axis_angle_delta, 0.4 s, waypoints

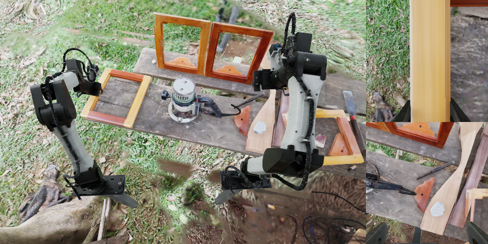R 273 -356 301, 47 -1 -88, 1 -100 1, 94. L 480 384 15, 42 -12 -90, -27 -96 1, 41. Camera -187 -27 898, 47 -3 -88, -4 -100 1

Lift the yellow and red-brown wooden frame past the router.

left position: -0.1 0.0 1.8; gripper: 0.0
